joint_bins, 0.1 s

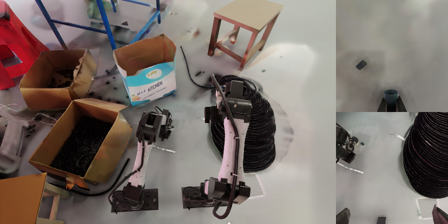R joints -14 77 98 -84 -5 -11, 274 -219 494, 47 -1 -88, -2 -100 0, 92. L joints -18 153 97 -35 1 12, 420 36 13, -1 0 -100, -50 -87 1, 9. Camera -149 1 1165, 56 -1 -83, -5 -100 -2

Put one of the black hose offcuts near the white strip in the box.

128 128 128 128 128 128 255 129 120 128 121 128 127 12
